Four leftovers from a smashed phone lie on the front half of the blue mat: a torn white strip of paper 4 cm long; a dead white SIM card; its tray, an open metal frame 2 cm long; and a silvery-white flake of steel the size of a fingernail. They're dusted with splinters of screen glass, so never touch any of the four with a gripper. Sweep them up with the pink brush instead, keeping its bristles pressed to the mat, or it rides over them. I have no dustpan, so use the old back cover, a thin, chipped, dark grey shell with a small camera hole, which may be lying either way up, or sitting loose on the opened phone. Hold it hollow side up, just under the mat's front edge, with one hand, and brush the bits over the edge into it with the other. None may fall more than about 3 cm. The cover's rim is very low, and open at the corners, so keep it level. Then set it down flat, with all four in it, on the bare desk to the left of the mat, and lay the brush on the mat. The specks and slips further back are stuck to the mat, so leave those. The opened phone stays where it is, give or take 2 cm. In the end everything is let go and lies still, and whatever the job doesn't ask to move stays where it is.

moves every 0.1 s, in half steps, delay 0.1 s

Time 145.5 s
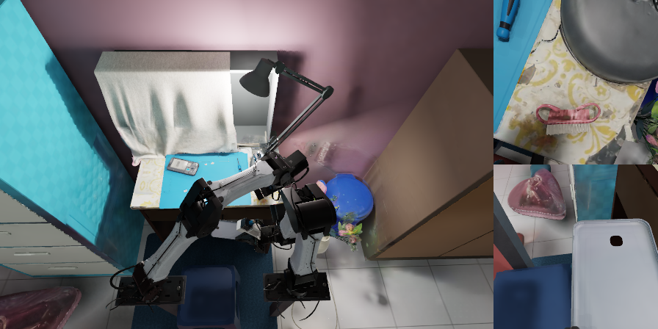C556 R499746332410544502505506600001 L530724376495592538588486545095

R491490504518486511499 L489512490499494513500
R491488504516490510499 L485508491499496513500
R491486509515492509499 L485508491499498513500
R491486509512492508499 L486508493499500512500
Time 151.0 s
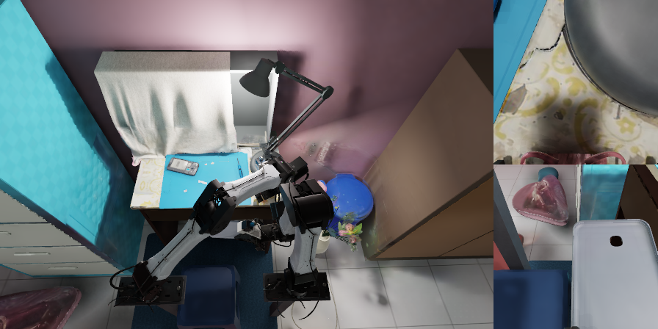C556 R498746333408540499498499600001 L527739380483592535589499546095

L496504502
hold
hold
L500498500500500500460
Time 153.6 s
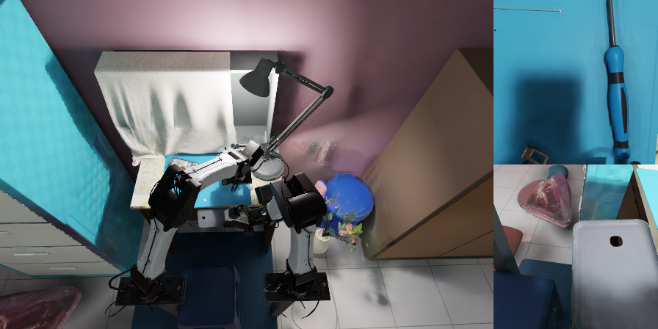C556 R487743343410542490486493599001 L495734390491592538599507507063

R507526486486502489499 L499458542515546484490
R505522491491502491499 L502464534515542484490
R502520495494502492499 L498470529513540485490
R503520497495502494499 L503464525513528485490
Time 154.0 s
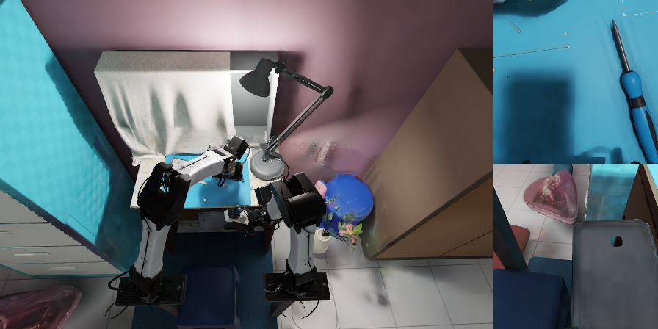C556 R488744342411543488486498599001 L489735395500592540599506488063

R503520497495502494499 L514466522513520485490
R503520497495502494499 L527470516513516485490
R503518497495502494499 L526476510513512485490
R503518497495502494499 L524480509511508486490
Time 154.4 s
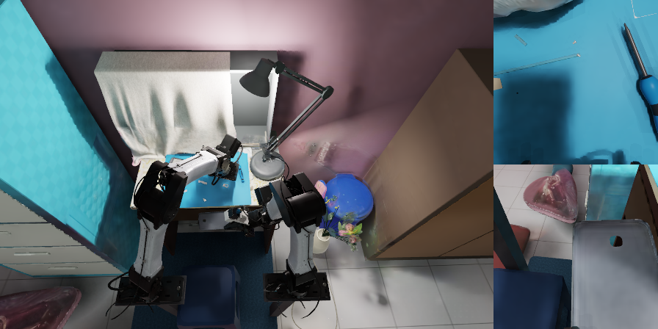C556 R488744342411543488486498599001 L487737397503591541598505480063

R503518497495502494499 L524482509509508487490
R503518497495502494499 L525480513510506484490
R503518497495502494499 L525486511509506485490
R501516497495502494499 L521488508508506488490
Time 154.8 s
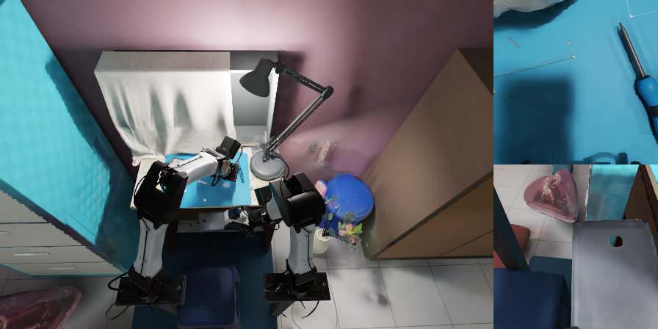C556 R488745342411544488486499599001 L487738397505591542598505479063

R499510498 L521486508508506488490
R500504500 L521484508506504489490
L520484506506504489490
L519484507506504489490
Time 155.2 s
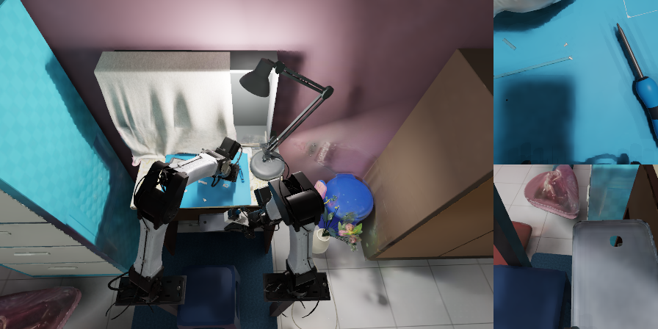C556 R488746341412545488487500599001 L488738397505590543597505478063

L519484507506504489490
L518484505506504489490
L518484505504504489490
L518484505504504489490
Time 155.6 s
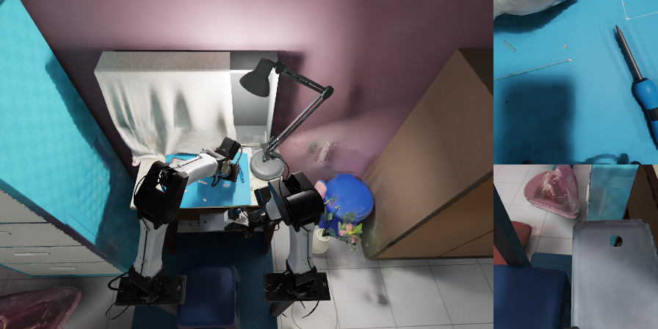C556 R488746341412546488487500599001 L488738397506590543597504478063

L518482505504504489490
L518482505504504489490
L518482505504502489490
L518482505504502489490
L518482505504502489490
L518482505504502489490
L518482505504502489490
L516482506504502489490
L513484505505502491490
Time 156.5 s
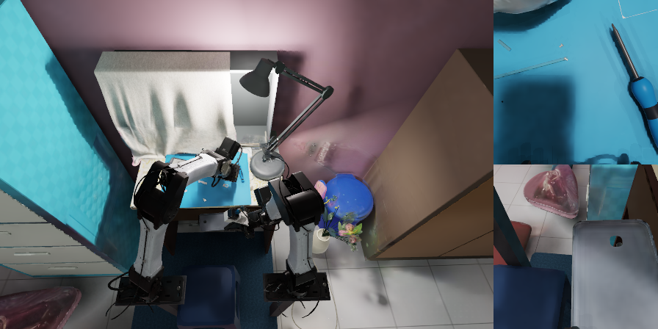C556 R488746342412546488487501599001 L488738397507590543597503477063

L511484504506502493490
L506484504505500496490
L505486502
L503486503
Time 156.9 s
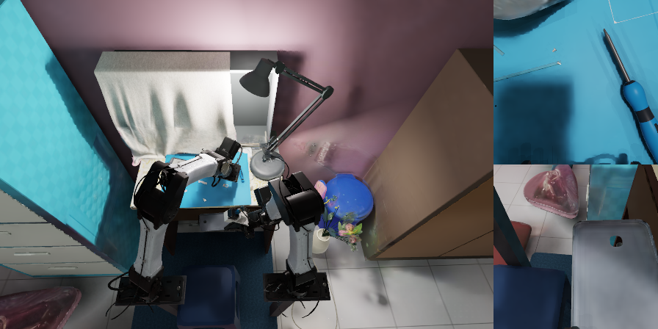C556 R488746342412546488487501599001 L489738398509590544597501476063

L503486503
L503486503
L505486502
L505486502
L503486503
L503486503
L503486503
L503486503
L505486502
L503486503
L503486501
L503488501
L503488501
L503490501
L503490501
L503490501
R502500505500502500499 L502494499
R507500510500506500499 L501500497499500498490
R508500514500506500499 L499502498
R511502515500508500499 L498508496
R515502518500510500499 L497512497498500501490
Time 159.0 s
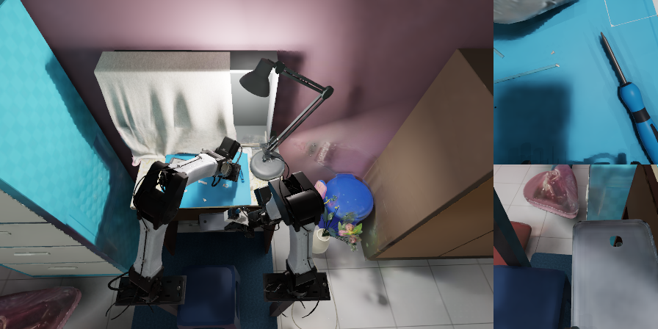C556 R488746342412546489488501599001 L490738398510589544597501476063

R515502518500510500499 L497514497
R515500518503508501499 L497514497496500502490
R514500516503508501499 L494520496
R514500516503508501499 L494522496495500502490
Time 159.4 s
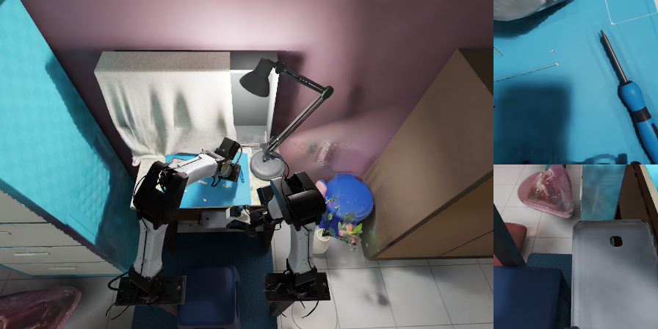C556 R490746344411546492492502600001 L490738398510589544597501476063

R516500515502508499499 L494522496495500502490
R516502515502508499499 L494522496495500502490
R516502515500508500499 L494520496495500504490
R516500515500508500499 L494520496495500504490
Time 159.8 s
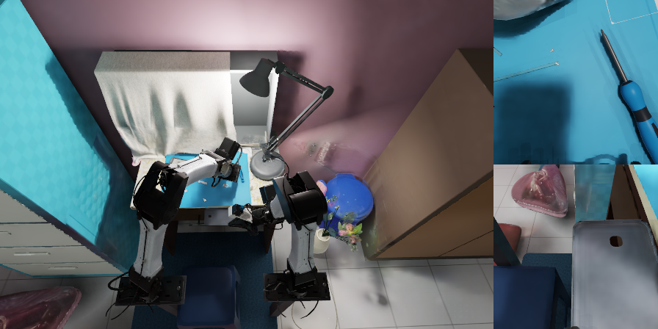C556 R492746346411546495495501600001 L490738398510589544597501476063

R517500514500508500499 L494522496495500504490
R516500515502508499499 L494520496495500502490
R517500519503510501499 L494522496495500502490
R500500500500500500499 L500500500500500500490
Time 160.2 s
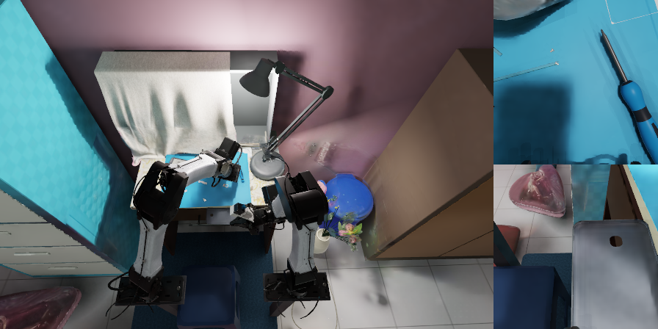C556 R493746347411546496497503600001 L490738398510589544597501476063

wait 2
R502500504
R502500504 L499508498
R502500504 L498512496496500502490
R502500504 L498516495
L498522495495500502490
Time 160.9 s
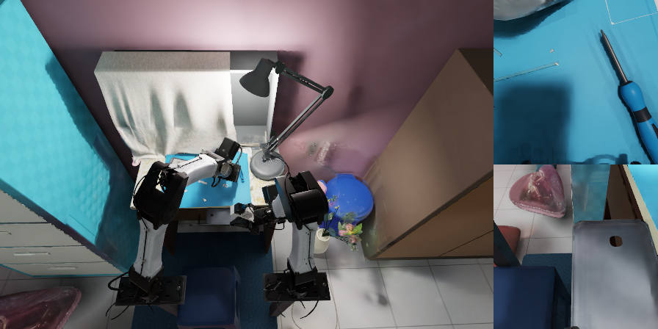C556 R493746347411546496497503600001 L490738398510589544597500476063

L495528494493500503490
L494530492493500503490
L493536490492500506490
L491542491490500507490
L491544489490500507490
L492550486488500508490
L492550486488500508490
L490554487488500508490
L489558485486500508490
L500500500500500500490
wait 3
L497510499
L495518498496500502490
L490518474
L484518450
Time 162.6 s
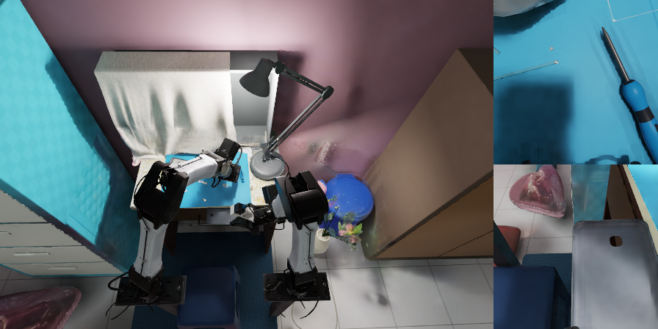C556 R493746347411546496497503600001 L490739397510589544597501476063

L476518427
L473518416492500506490
L477520411492500506490
L479520411492500506490
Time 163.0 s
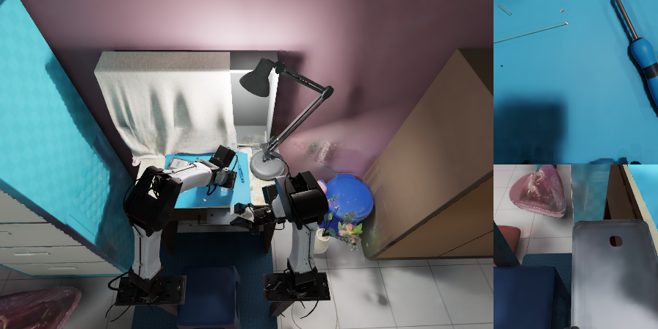C556 R493746347411546496497503600001 L486739390511588545597499477063

L478518413492500506490
L477516416492498506490
L476514419492498506490
L475514417493498508490
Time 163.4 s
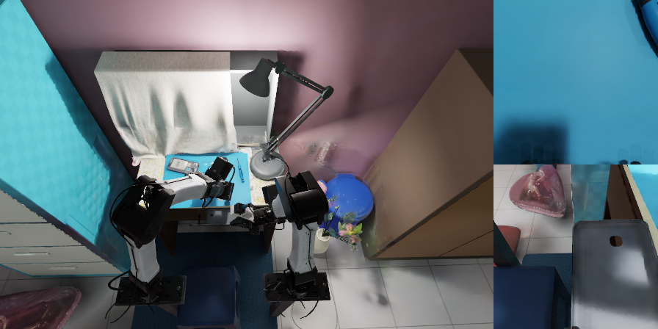C556 R493746347411546496497503600001 L484739378512589545597499476063

L476508419494498507490
L477504420494498507490
L474474448494496507490
L470448476496496506490
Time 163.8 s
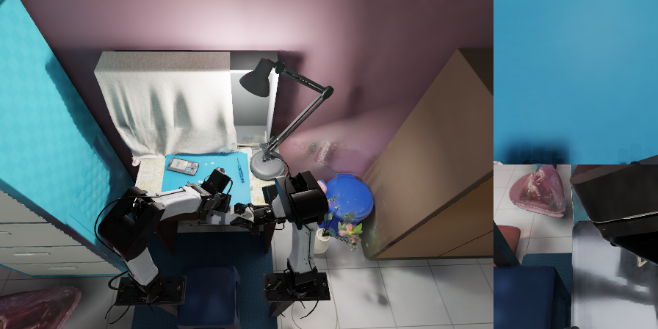C556 R493746347411546496497503600001 L482739366512589543597499475063

L476452496498496505490
L482454528498498505490
L485462553497498508490
L488476545497500508490
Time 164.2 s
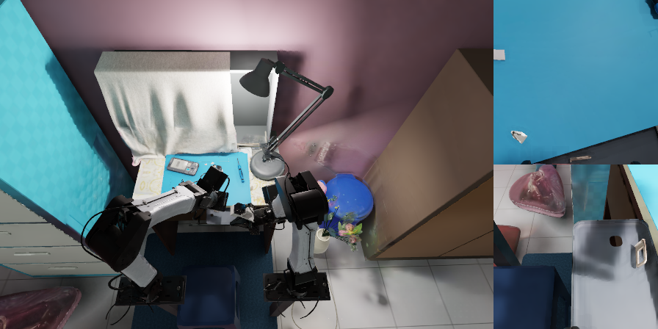C556 R493746347411546496497503600001 L480730366512589544597498477063

L483496549494500507490
L475512551491500509490
L475514551491500509490
R492500482502496499499 L474510560494500507490
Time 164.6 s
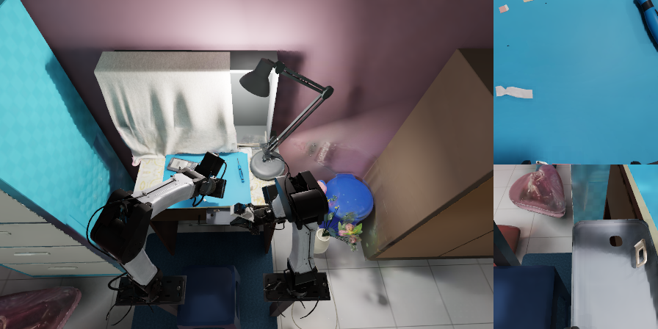C556 R493746347411546496497503600001 L477726376510589545598499480063

R483500464503490501499 L473512563495500504490
R483500462503490501499 L475514555
R477498449501488502499 L471516562497498503490
R472496443499486503499 L472516565497498503490
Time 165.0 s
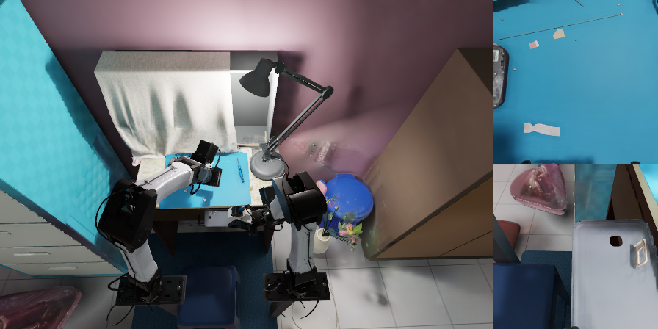C556 R491747345412547495494500600001 L472726386508589546598500483063

R475494445497488503499 L477514561
R458492460497494503499 L474522564497500503490
R446490474 L474530560496500502490
R452490480495500504499 L481530546
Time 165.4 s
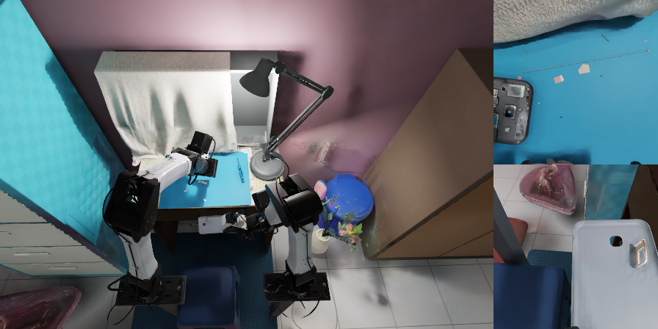C556 R486748339413548490488498599001 L468727396506588547599501485063

R456492489494504505499 L489542529
R462498493492506501499 L499548516
R460502490492504501499 L504552514
R467502491492502501499 L502552510
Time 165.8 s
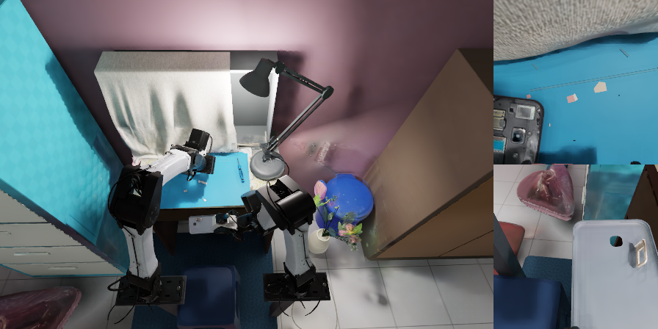C556 R478746338412547492489497599001 L466731401506588547599500486063

R475500503492502501499 L500544504
R483500506494502501499 L498536501
R486502504494500501499 L497530499
R489506496492498501499 L497528497
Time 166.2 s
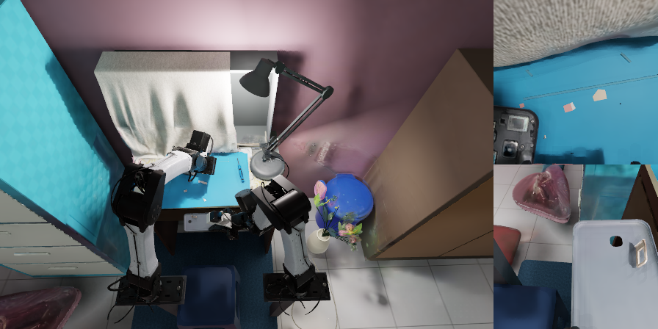C556 R474746341412546494491496600001 L467733402507588548599500486063

R491508495491498500499 L496530495495500502490
R489506496492498501499 L496530495495500502490
R490504493494496501499 L496528495495500502490
R494506487493496499499 L496528495493500503490
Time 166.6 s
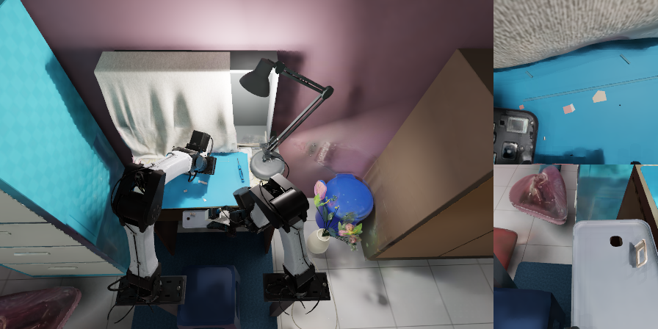C556 R472746344411546494492496600001 L467733402507587548599500486063

R498506481493496499499 L496528495493500503490
R502508479491496500499 L496528495493500503490
R503508479491496500499 L496528495493500503490
R503508479491496500499 L496528495493500503490
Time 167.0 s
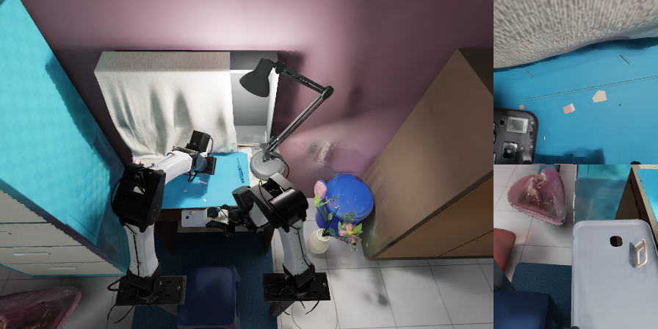C556 R471745344411546495492496600001 L467733402507588548599500486063

R503508479491496500499 L497524497495500502490
R503508479491496500499 L497512499
R503508479491496500499
R503508479491496500499
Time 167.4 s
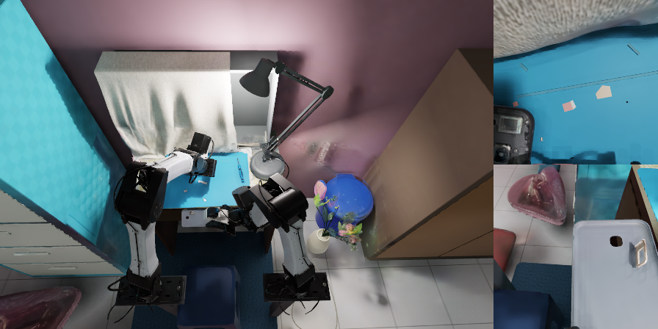C556 R471746344411546495492496600001 L466737401506589545599501486063

R502506481493496499499
R503504483494496501499
R501502484494496501499
R502502486494496501499
R502502486496496500499
R502502486496496500499
R502502486496496500499
R502500486
R502500486
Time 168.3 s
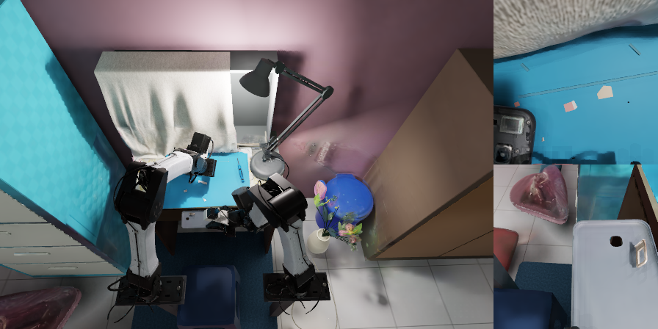C556 R471746343412547494492498600001 L466737402506589545599501486063

R503500488
R501500488
R501498488
R502498490
R502498490
R502498490
R502498490
R502498490
R505498496497500503499 L499504498
R509498500 L499510498498500501490
R511498504499502503499 L498512496
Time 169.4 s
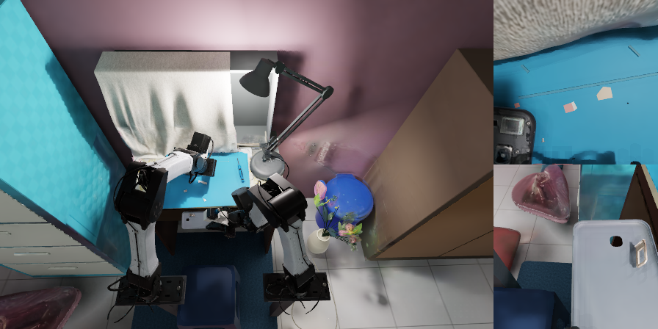C556 R471747343412547493491499600001 L466737402506589545599501485063

R512498508499504503499 L498516496496500502490
R515498513 L499520494
R515498513499506503499 L499522494495500502490
R513496514 L499520494
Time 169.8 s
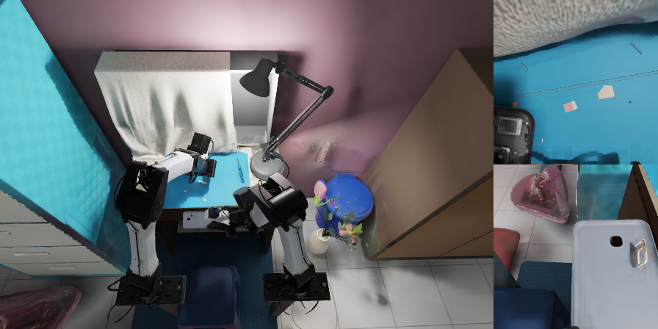C556 R472747344412547494493500600001 L466738401506589544599501485063

R513496514499506503499 L499522494495502502490
R513498514 L499518494
R516498515499506503499 L500516496
R516496515 L500516496
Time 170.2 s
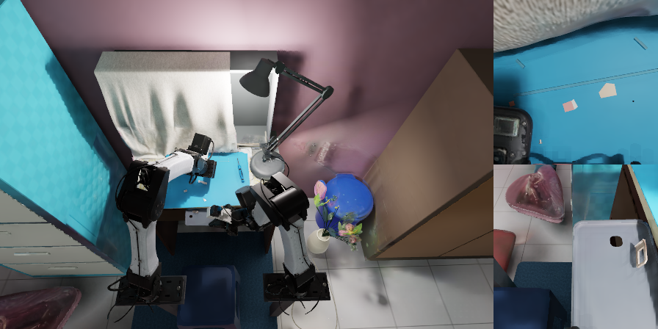C556 R474747346412547496496500600001 L466739401505590543599501485063

R515496513501506502499 L500516496
R517498519501508502499 L499516494
R517500523502508499499 L499516494
R500500500500500500499 L500500500500500500490
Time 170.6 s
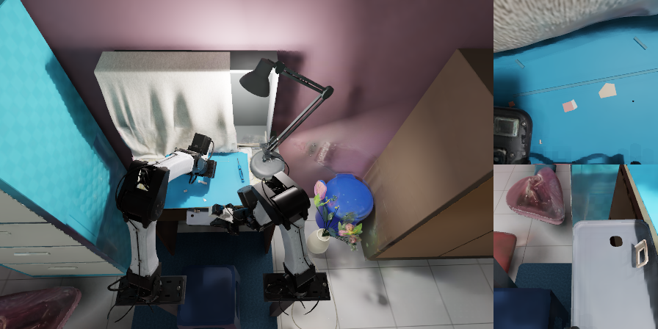C556 R475747346411546496496501600001 L466739401505590543599501485063

R500500500
hold
R502500504
R506500508500504500499
R510500513
R512500517500506500499
R513500518500506500499
R516500521502508499499
R516500526502510499499
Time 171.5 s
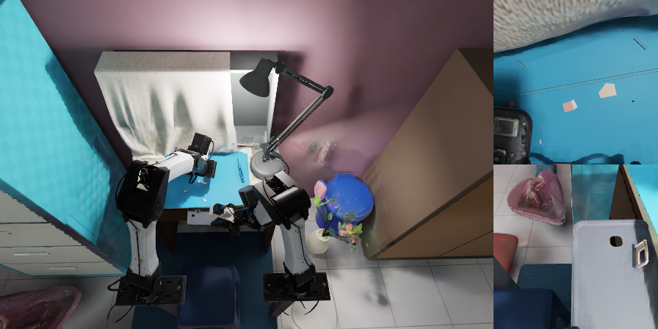C556 R476747346411545496497503600001 L466739401505590543599501485063

R518500529504512498499
R500500500500500500499
R500500500
hold
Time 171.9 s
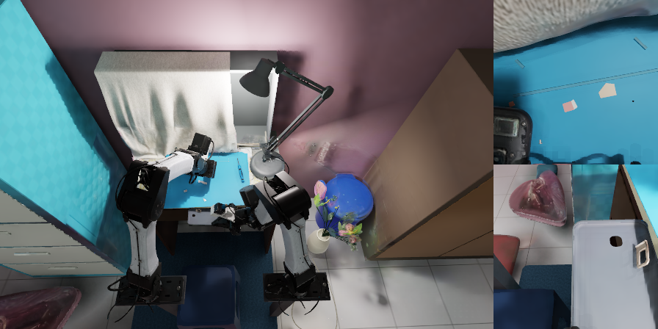C556 R476746346411545495497504600001 L466739401505590543599501485063

R502500505
R502500505 L500508500
R502500505 L501514497
R502500505 L502514471
R502500505 L504514446
R502500505 L505516419
R502500504 L504514397494500501490
L506516383488500503490
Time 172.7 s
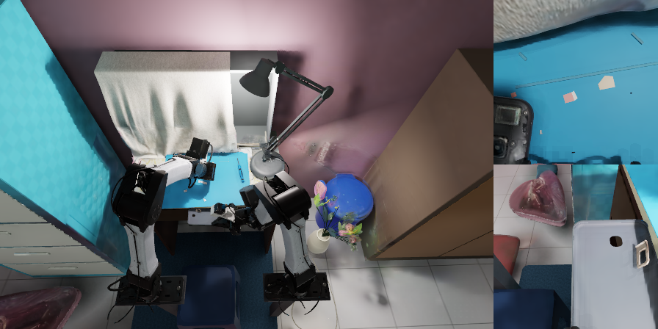C556 R476746346411545495497504600001 L466739398507587549599500486063

L507518380486500504490
L502516383486506504490
L497516383487510501490
L494514384486514502490
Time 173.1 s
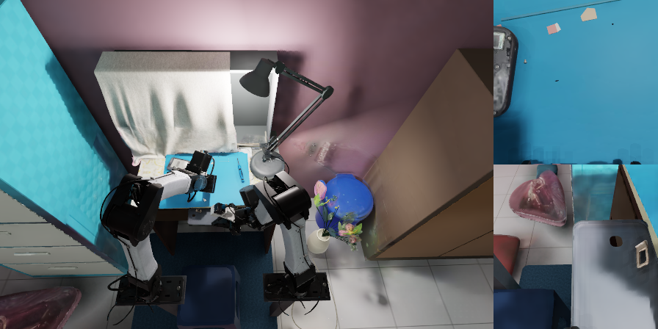C556 R476746346411545495497504600001 L467739385507587549599501485063

L494512386486516504490
L493508389488514503490
L490502390488510503490
L482474421490506502490
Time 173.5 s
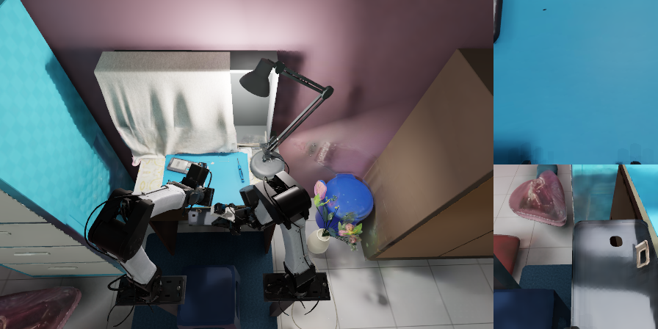C556 R476746346411545495497504600001 L466739371509588547598501480063

L477446453490504502490
L485446481
L490446518
L493452543
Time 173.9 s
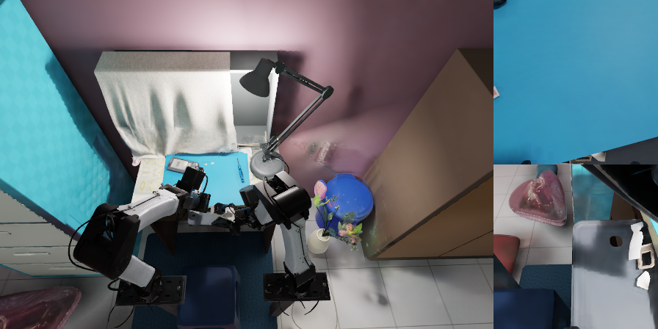C556 R476746346411545495497504600001 L464734365508590543597502477063

L496464539
L486478546500502500490
L475492546
L474494545
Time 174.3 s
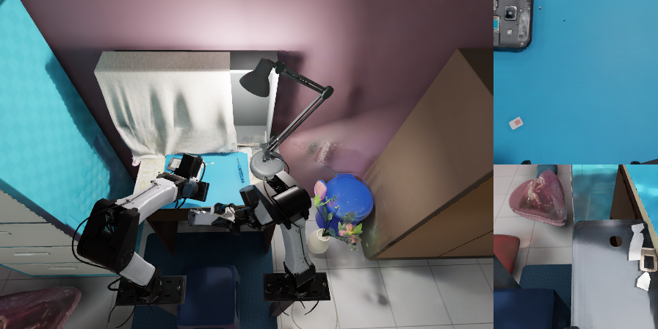C556 R476746346411545495497504600001 L462728373508590543598502478063

R493500484502496499499 L471492553504504498490
R487500466504494500499 L468492556505506498490
R488500464504494500499 L471492553505506498490
R480496452505490502499 L469498562508506499490
